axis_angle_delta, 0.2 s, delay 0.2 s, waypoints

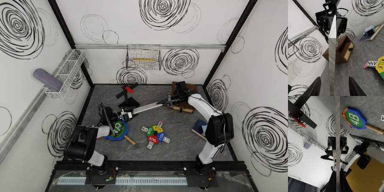R 334 -48 242, -9 95 -31, -70 -28 -66, 4. L 304 103 203, 33 -94 3, -72 -27 -63, 49. Camera -137 52 894, 64 -1 -77, 0 -100 1

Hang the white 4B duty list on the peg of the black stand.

right position: 0.0 0.0 0.0; rotation: -0.95 -0.10 -0.29 0.3; gripper: 0.0
left position: 0.0 0.2 0.4; rotation: -0.06 -0.93 0.37 1.7; gripper: 5.0
